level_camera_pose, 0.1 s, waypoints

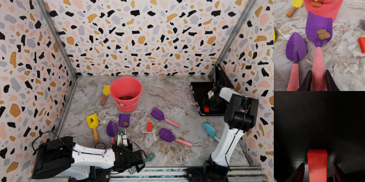R 503 847 562, 4 98 18, 96 2 -29, 49. L -74 794 311, -5 53 84, 100 0 5, 20. Camera 871, 0 76 65, 100 0 0
R626712390504598518596502471049 L481698328495553584600500505020

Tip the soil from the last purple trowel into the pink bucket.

R627713389505598517595500470050 L482698328495553585600500506000
